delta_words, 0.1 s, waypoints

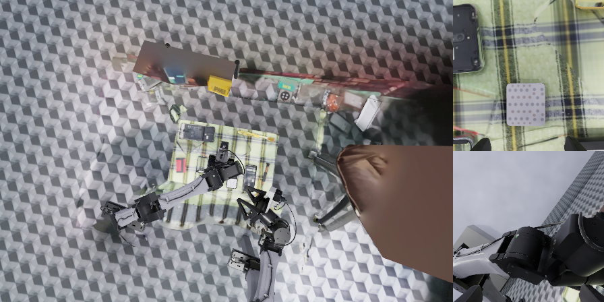R 65 1044 -103, -72 -6 69, 37 80 46, 80. L -23 1278 38, 7 89 46, 98 3 -20, 60. Camera 1331, 0 100 5, 100 0 0

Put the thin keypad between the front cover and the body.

R right 0 tipaway 0 open 1 L right 1 down 16 away 12 tipright 1 close 1
